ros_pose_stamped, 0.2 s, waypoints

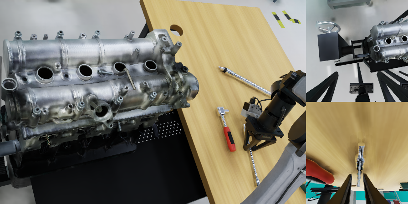R 250 -484 17, -34 6 -94, -17 -98 -1, 28. L 270 274 307, 44 -2 -90, 0 -100 2, 92. Camera 1 214 740, 44 -44 -78, -22 -90 38
right_pose: {position: {x: 0.2501, y: -0.4841, z: 0.0173}, orientation: {x: -0.981, y: 0.085, z: 0.174, w: 0.018}}
right_gripper: {position: 0.0281}
left_pose: {position: {x: 0.2702, y: 0.2743, z: 0.3075}, orientation: {x: 0.974, y: 0.001, z: 0.225, w: 0.009}}
left_gripper: {position: 0.0920}

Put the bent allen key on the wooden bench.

right_pose: {position: {x: 0.2504, y: -0.4827, z: 0.0185}, orientation: {x: -0.981, y: 0.083, z: 0.177, w: 0.019}}
right_gripper: {position: 0.0283}
left_pose: {position: {x: 0.2702, y: 0.2742, z: 0.3076}, orientation: {x: 0.974, y: 0.001, z: 0.225, w: 0.010}}
